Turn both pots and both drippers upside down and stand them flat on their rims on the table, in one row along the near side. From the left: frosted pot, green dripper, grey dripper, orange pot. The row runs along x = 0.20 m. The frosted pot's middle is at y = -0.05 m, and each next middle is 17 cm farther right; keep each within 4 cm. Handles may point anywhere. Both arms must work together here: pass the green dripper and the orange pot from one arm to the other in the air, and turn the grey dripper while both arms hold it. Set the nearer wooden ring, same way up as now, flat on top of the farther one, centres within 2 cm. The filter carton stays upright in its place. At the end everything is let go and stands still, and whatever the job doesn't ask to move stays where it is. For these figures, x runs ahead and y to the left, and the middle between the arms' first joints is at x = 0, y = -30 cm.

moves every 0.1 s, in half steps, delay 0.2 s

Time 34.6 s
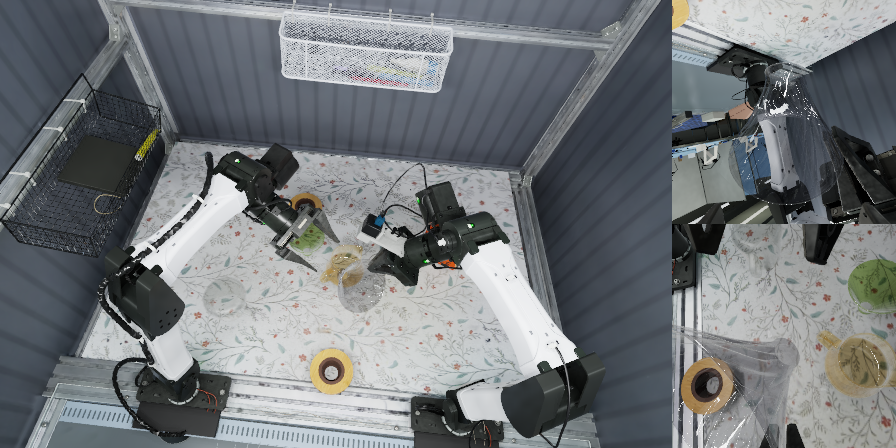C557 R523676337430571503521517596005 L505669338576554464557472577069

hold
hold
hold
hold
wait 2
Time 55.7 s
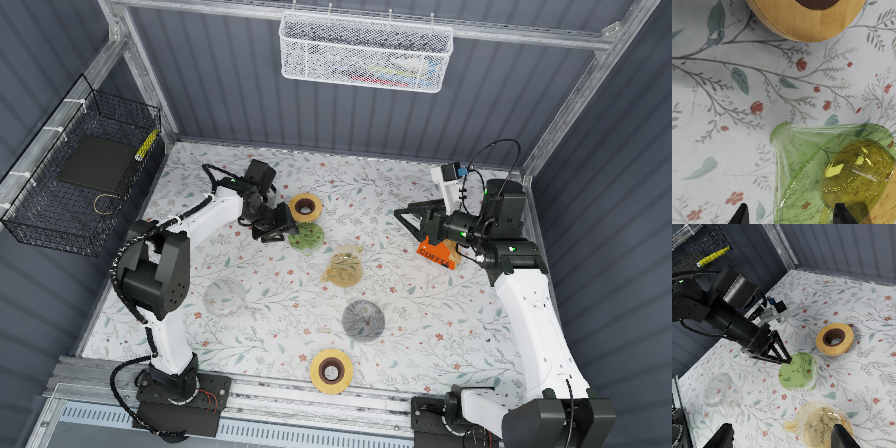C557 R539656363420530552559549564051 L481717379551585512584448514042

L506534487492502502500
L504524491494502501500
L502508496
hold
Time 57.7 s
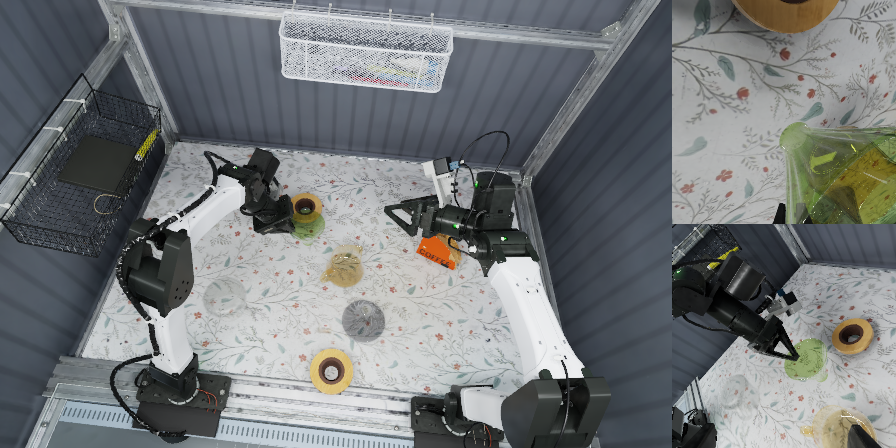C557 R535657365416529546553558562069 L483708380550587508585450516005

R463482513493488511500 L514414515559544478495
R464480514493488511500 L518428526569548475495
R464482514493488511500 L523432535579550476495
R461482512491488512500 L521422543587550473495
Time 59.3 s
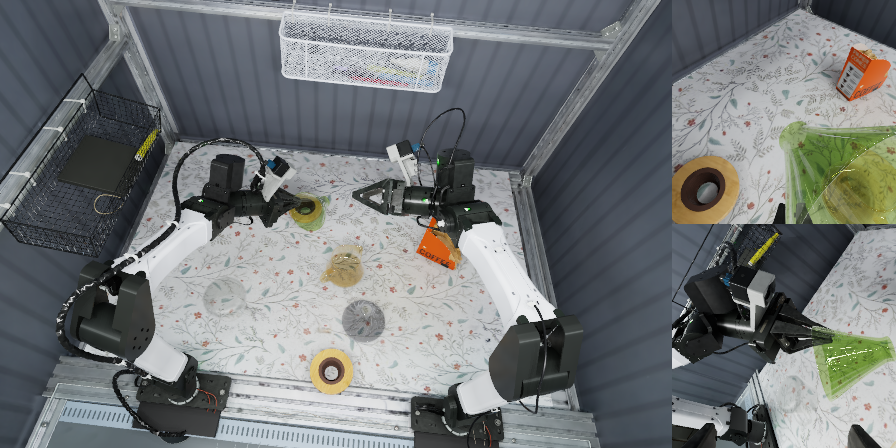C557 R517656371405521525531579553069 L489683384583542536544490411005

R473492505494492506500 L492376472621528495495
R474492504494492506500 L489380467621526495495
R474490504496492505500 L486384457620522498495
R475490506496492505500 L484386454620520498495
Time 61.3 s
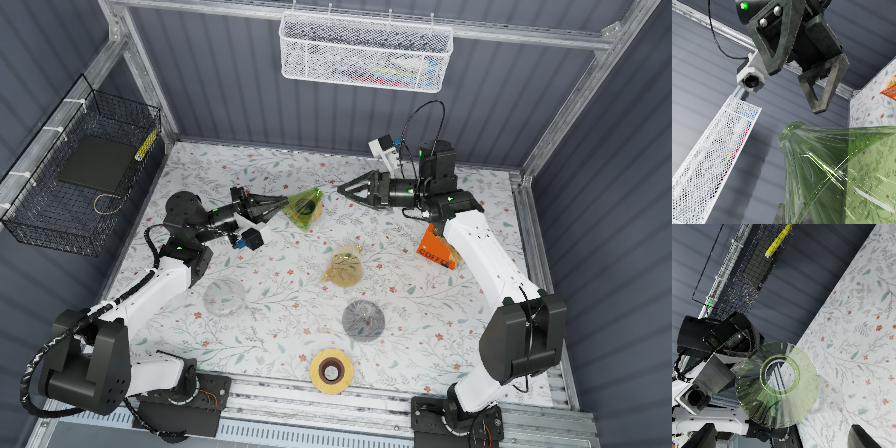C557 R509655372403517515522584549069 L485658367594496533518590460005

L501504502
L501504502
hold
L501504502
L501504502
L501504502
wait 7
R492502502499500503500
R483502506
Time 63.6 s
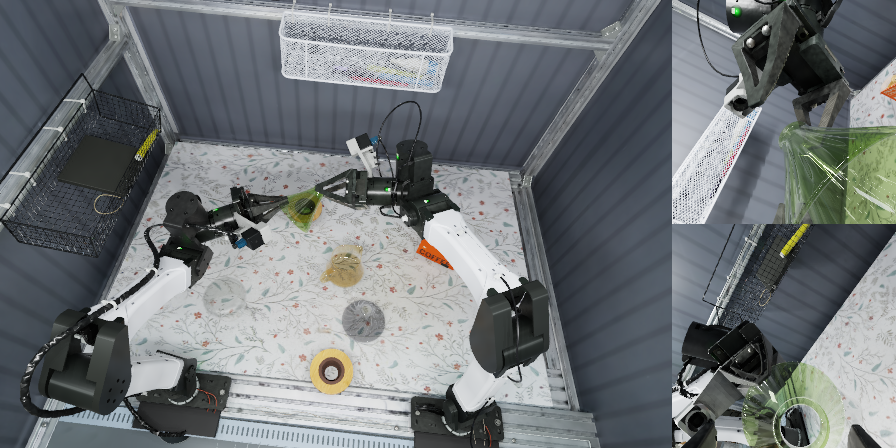C557 R497655373401512511516586549069 L485658367594496533518589459005

R501506513501508497500
R503506512502508499500
R503506512502506499500
R502506511502506499500
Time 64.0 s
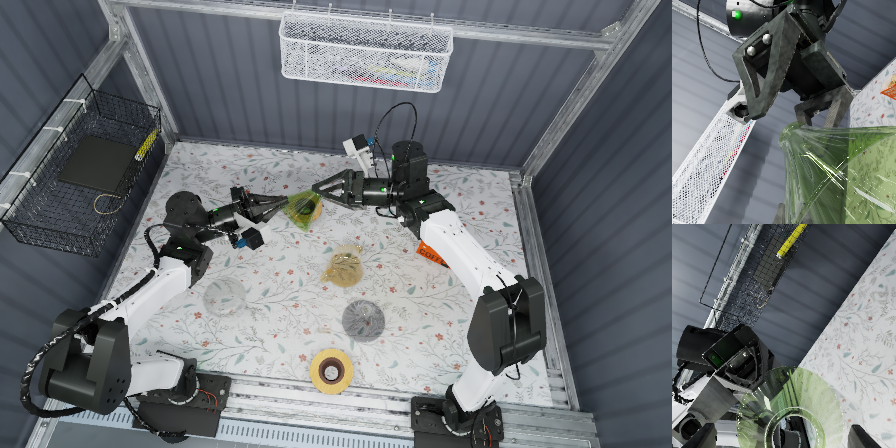C557 R496656373401512512516586548069 L485658367594496533518589459005

R502508508
R501508506
R502508503
R501508502
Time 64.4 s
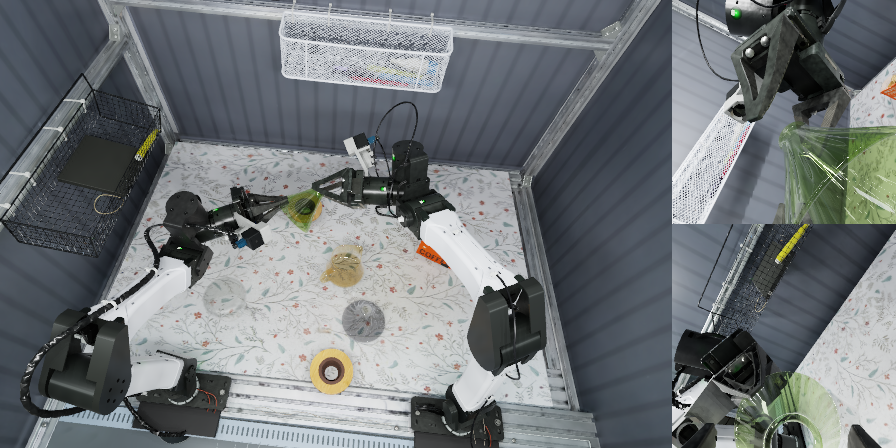C557 R496656374402512514518585549069 L485658367594496533518589459005

R502508499
R502508499
R502506499
hold
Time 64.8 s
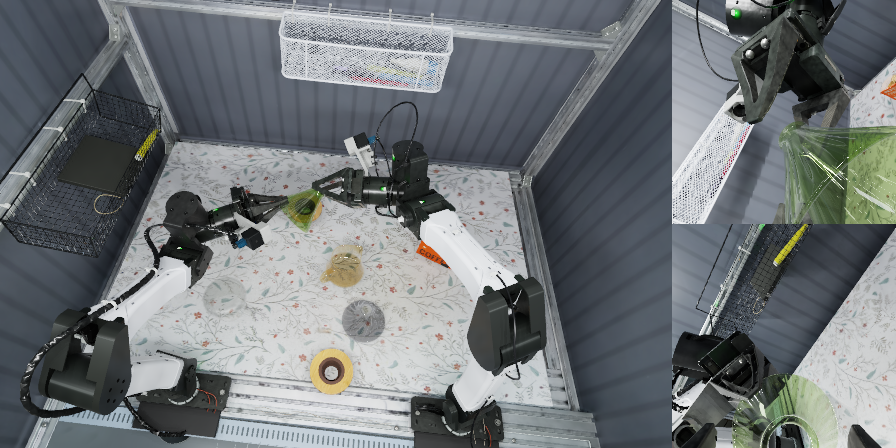C557 R496656375402512515518585549069 L485658367594496533518589459005

hold
hold
R500502500497500499460
R500502500497500499460
R499502498497500499460
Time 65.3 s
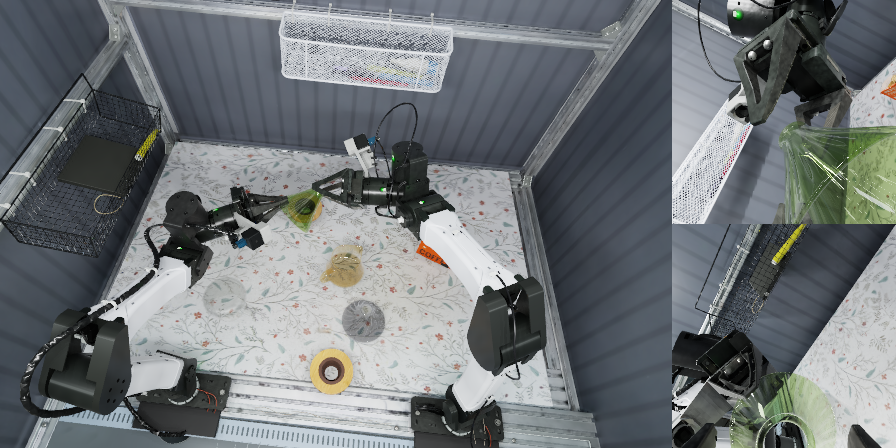C557 R496657375402513515518585549060 L485658367594496533518589459005

R500498496500498500468
R500498496500498500470
R500498496500498500470
R500498496500498500470
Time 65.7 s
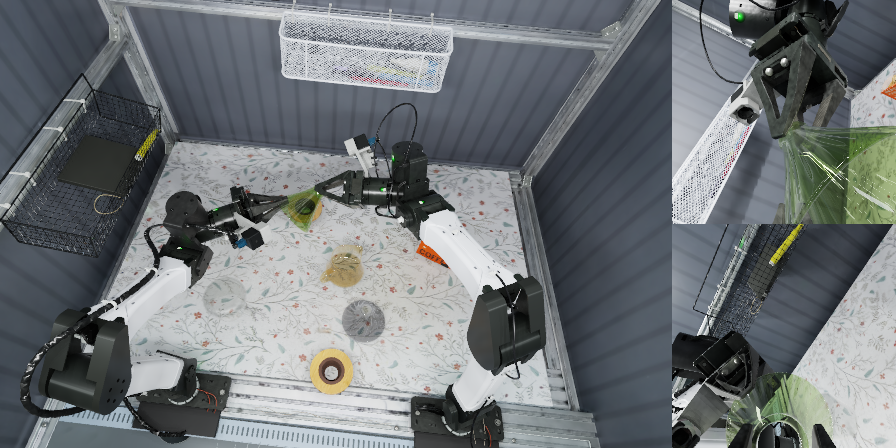C557 R496657375402513515519586548031 L485658367594496533518590459005

R500498496
R500498496
R500498496
R500498496
R500498496
R500498496
R500498496
R501496497
R498496497
R499496498
R499496498
R499496498
R499496498
R499496498
R499496498
R499496498
R499496498
R499496498
R499496498
R499496498
R499496498
R499496498
R499496498
R499496498
R499496498 L500498500500500500540
R499496498 L498498501500500500540
R500496500 L485500495500500500534
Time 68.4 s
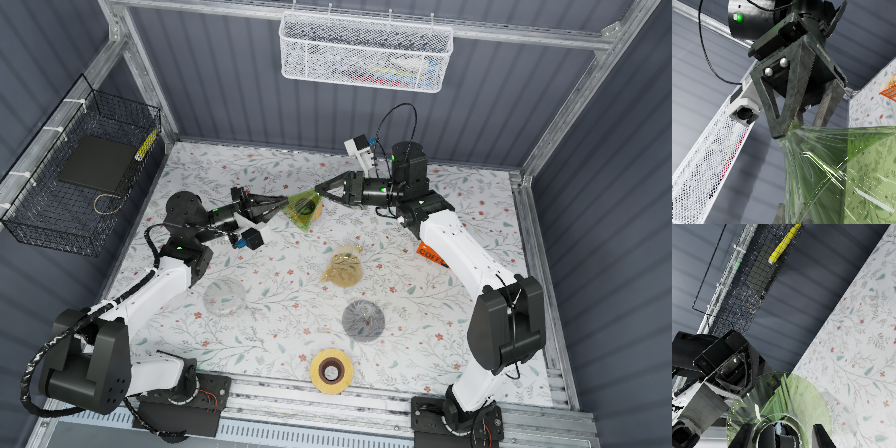C557 R496658375402513515519586547031 L485658367594496533518589459011

R502496508 L474502488500502500509
R503496510500506500490 L452502478498502501505
R503496510500506500490 L436504464
R503496510500506500490 L449480463482508497500
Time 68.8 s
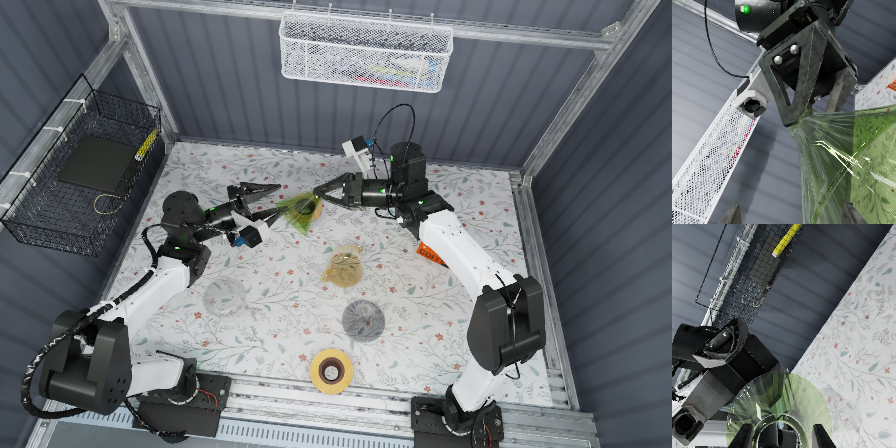C557 R496658373402513512517586548031 L482657368593495536520590461050

R503496510 L471456471466512495500
R486514499506508494490 L493458485442512488500
R469532488511510487490 L499466498422508484500
R442566462518510473490 L502496503404502481500
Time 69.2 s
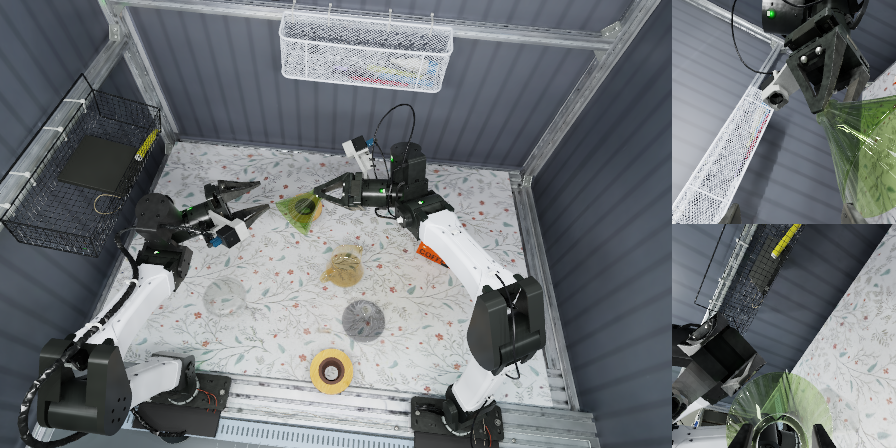C557 R496658374402514513518586548031 L474650366593494537522589460051

R429596440526510461490 L501514506396500479500
R435618423535510449490 L501520506393496478500
R449626419541510440490 L499518503395494477500
R472628419549506433490 L501516497397492476500
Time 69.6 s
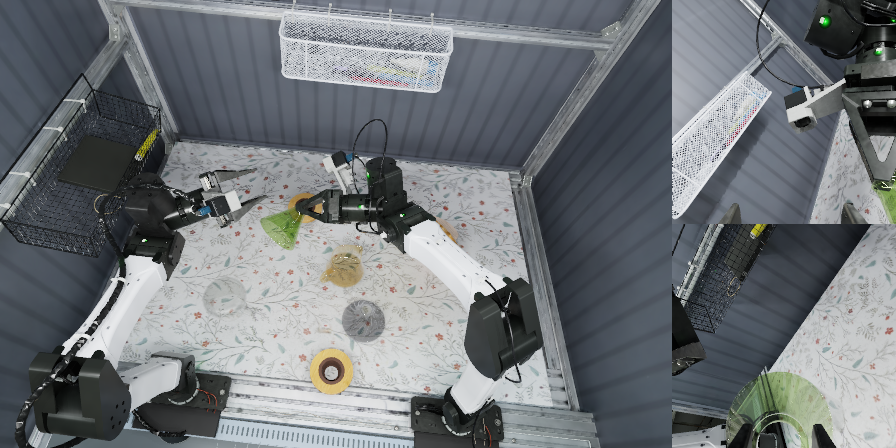C557 R485668367405525516530579553031 L474644367592499539530567432051

R489624420554504430490 L503516493398492475500
R509620422557498428490 L503516486400492474500
R523614426557496428490 L502516485400490474500
R538608435558492430490 L501516478403488475500
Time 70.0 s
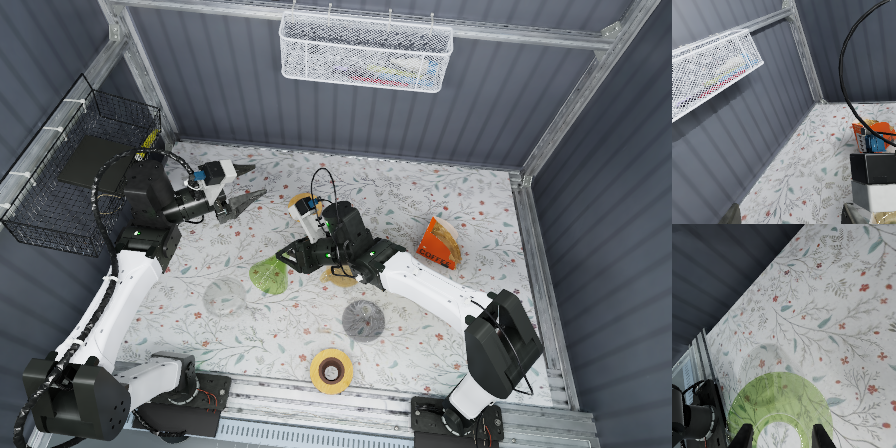C557 R476689350416550521549555568031 L473644370590506544540528413051

R547606442557490433490 L502514476403486475500
R546602463546492449490 L500516469403484475500
R539598483534496463490 L498514466403484475500
R525574506524500481490 L498516462406482475500
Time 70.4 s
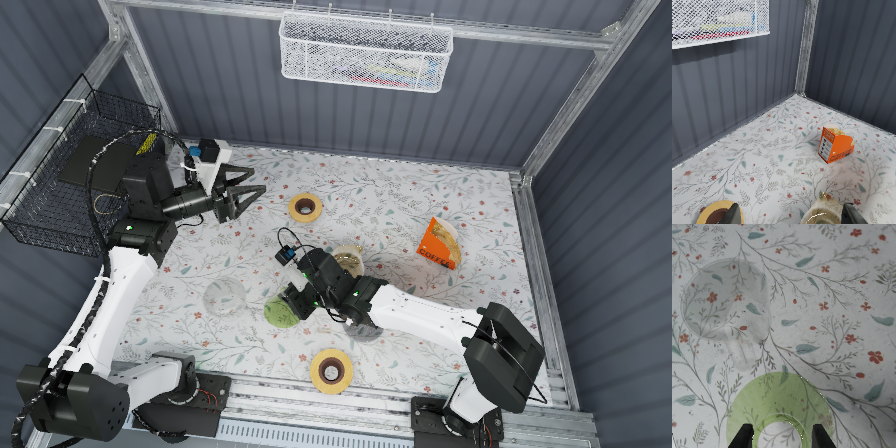C557 R478707335433569529555519582031 L472645369587514547548484414051

R510554517516502492490 L497516457406480475500
R503540517512502497490 L497518453409478478500
R503534512509502499490 L494518452412478478500
R507528508506502499490 L495516454427482483500
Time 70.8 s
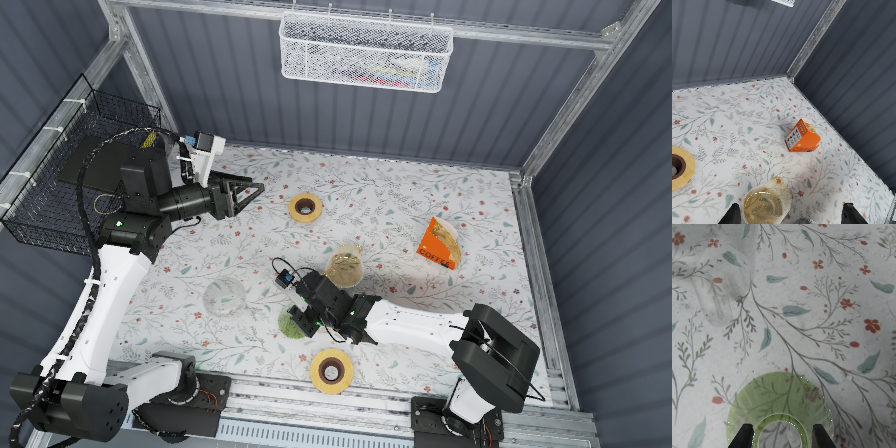C557 R482717333440573534554505584031 L471646366584524548553445435051

R510528505504502495490 L497514457440486485500
R511528503503502493490 L500512465459494490500
R511528503503502493490 L504510472474498492500
R512526504501502495490 L504504476485502495500
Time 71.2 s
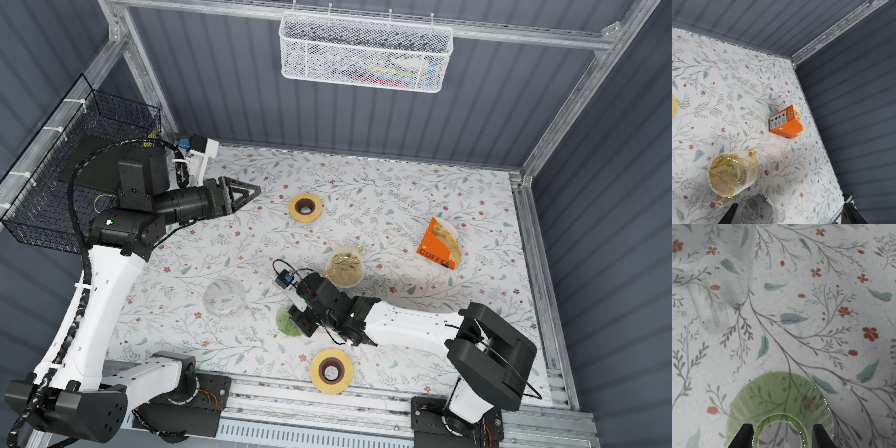C557 R481718333439571536554504584031 L470647362581533548553424462051

R514526503501502495490 L506500480491504496500
R512526500500502493490 L506498480493506497500
R511526496498500492490 L508498481496506498500
R511526496497500490490 L506496482496506498500
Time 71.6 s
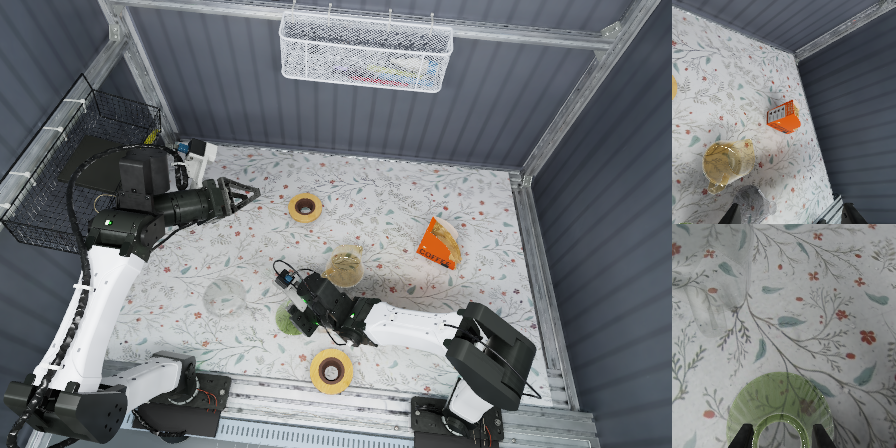C557 R481718334438569537554503584031 L470649361580535548553421469051

R513524494495500491490 L506494487
R514524492495500491490 L504496491
R514524492495500491490 L504498495
R514522492495500491490 L503500498
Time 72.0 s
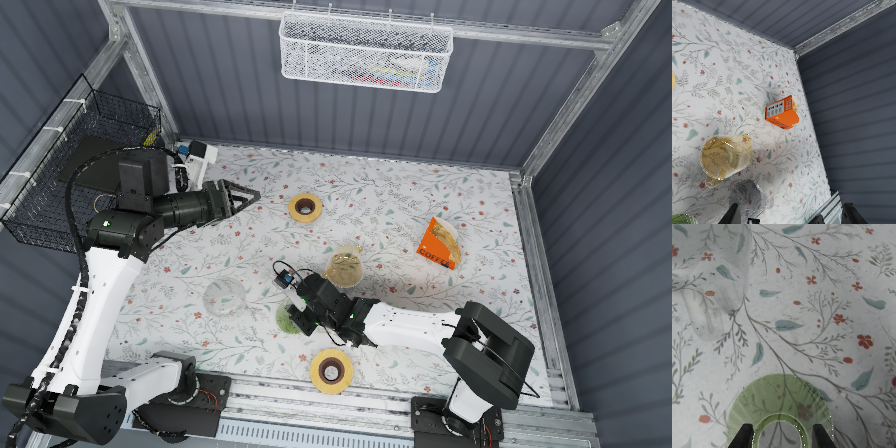C557 R480718335438569538554501584031 L470648359581536547553420470051

R513522490493500492490
R514522492493500492490
R513522490493500492490
R513522490493500492490
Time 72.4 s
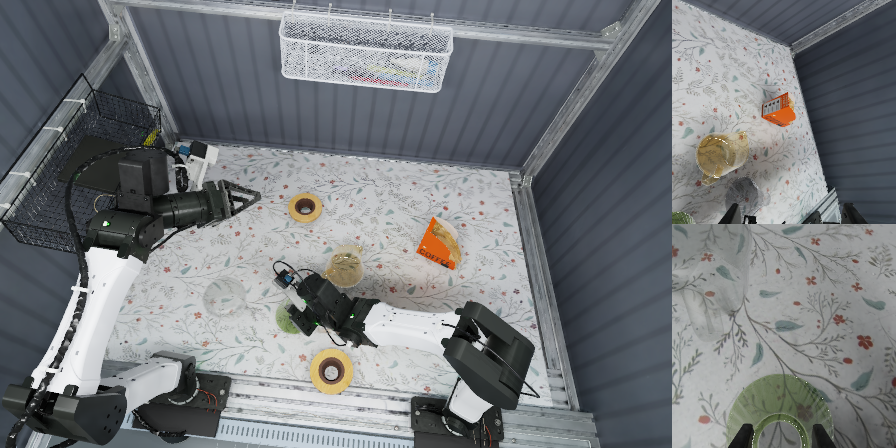C557 R480718335438568538554501584031 L470648359582535545551420469051

R513522490493500492540
R514522492493500492540
R513520490493500492533
R500492500
R496454500505502509500
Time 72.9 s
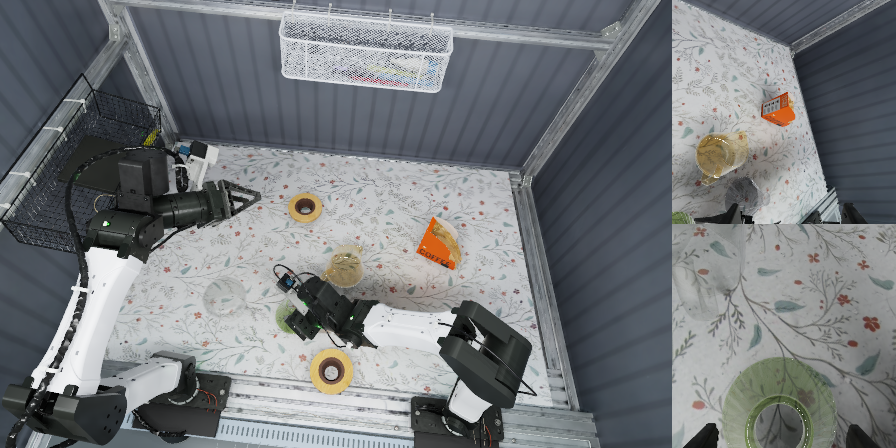C557 R483723333442573536554501584068 L470648359582535545551420469051

R502434496505502509500
R516408500508498502500
R526390505511494496500
R525396529517484482500
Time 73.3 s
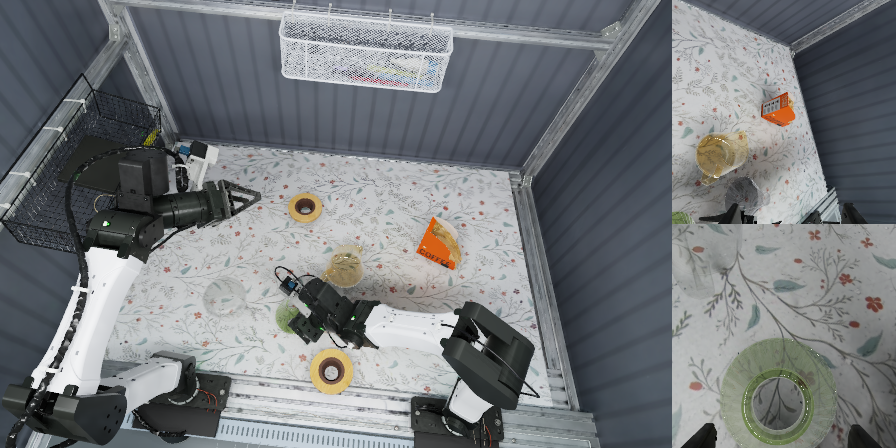C557 R486723332444575535554501584069 L471648359582535545551420469051

R521412550521476469500
R529434571522464452500
R536452579521454438500
R550478579518446429500
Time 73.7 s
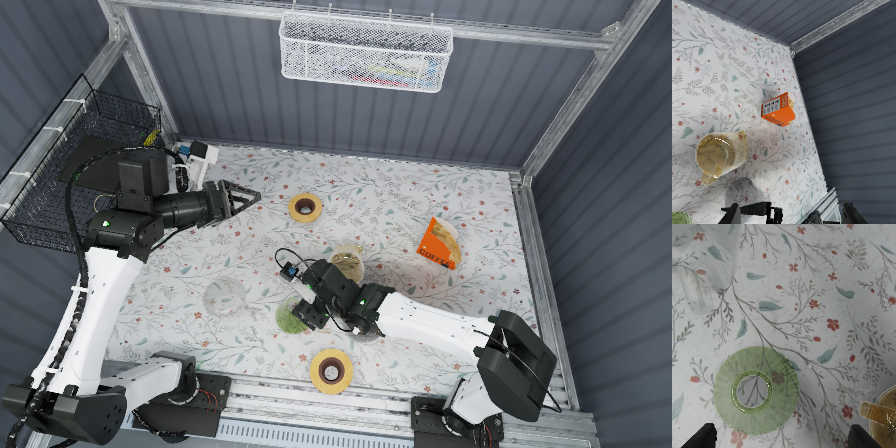C557 R488708337447577537548492587069 L471648359582535545551420469051

R561492573513440425500
R573506566508432425500
R578514563502428426500
R582522555496426432500
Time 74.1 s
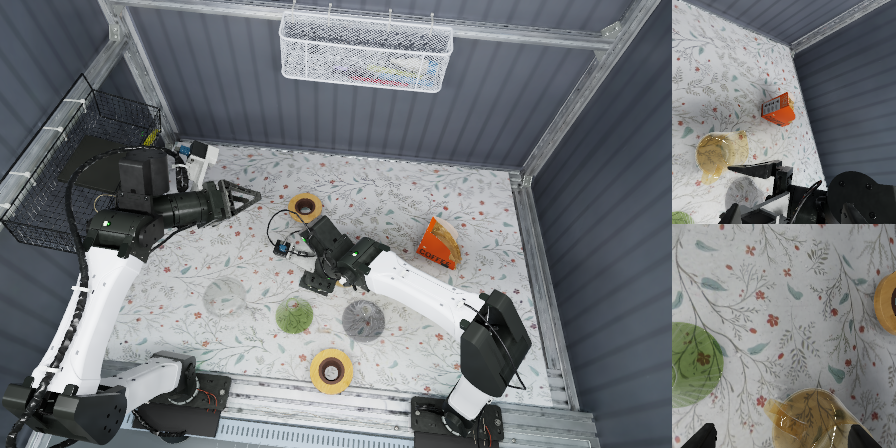C557 R494703352465587534523473593069 L471648359582535545551420470051

R581528549492426437500
R568524531488436449500
R555518518488444461500
R533508501492460475500
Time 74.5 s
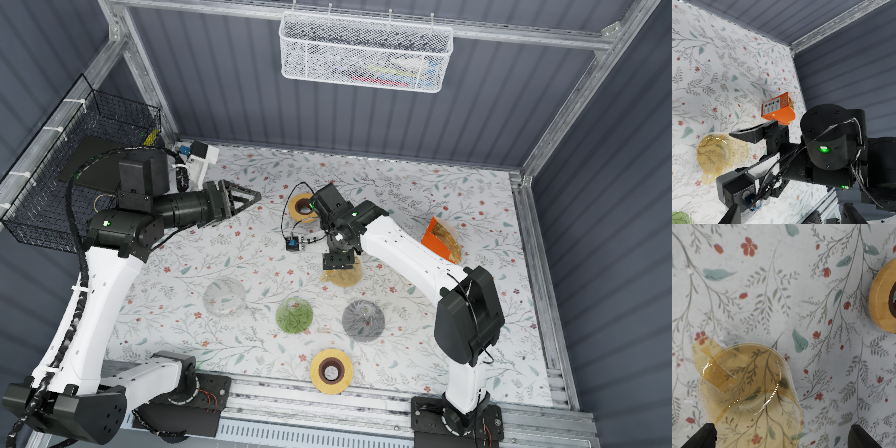C557 R506707364484595525486472595069 L471648359582535545551420470051

R519500493495474484500
R508496490497484490500
R504494495497490495500
R501492497498494497500
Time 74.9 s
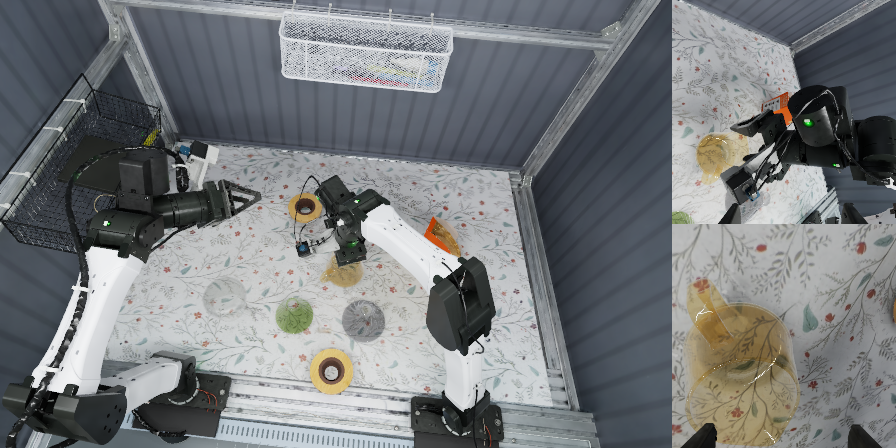C557 R512710365492598520467479592069 L471648359582535545551420470051

R499494498
hold
hold
hold
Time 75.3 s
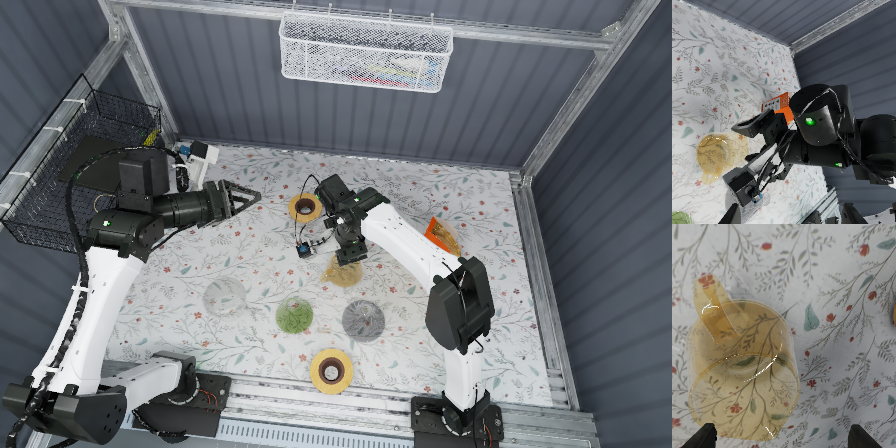C557 R512709365493598519464480591069 L471648359582535545551420470051

hold
hold
hold
R498512513501498502472
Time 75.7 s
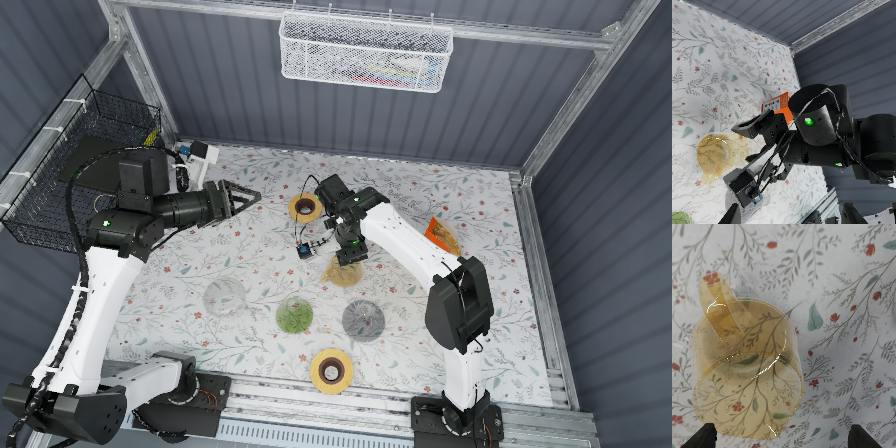C557 R512709365493598518463481591069 L471648359582535545551420470051

R498524524500496500472
R495546538501494502485
R494560548503494501500
R493558542504496502500
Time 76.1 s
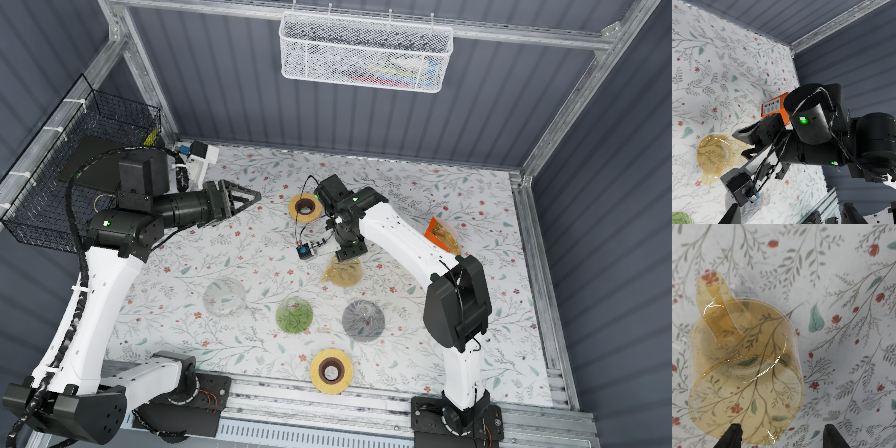C557 R512711366494598517462482591043 L471648359582535545551420469051

R488554531505496504500
R488540519503498505500
R491534512
R495526508
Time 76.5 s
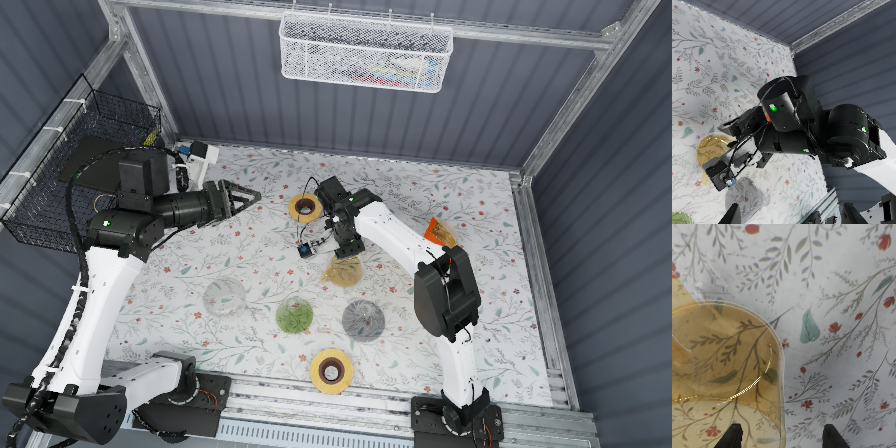C557 R512720371495598518460482590042 L471648359582535545551420469051

R498520504
R500514500
R501512497
R501514497
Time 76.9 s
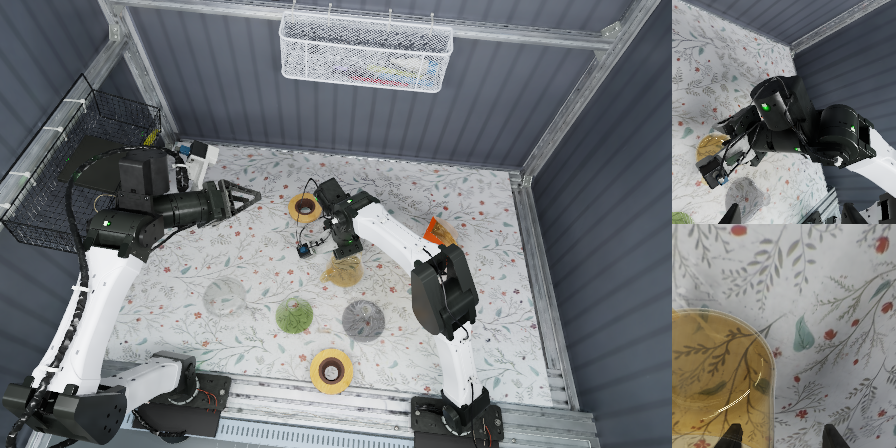C557 R511722373494598519460480589042 L471648359582535545551420469051

R501514497
R501510497
R499506498
hold
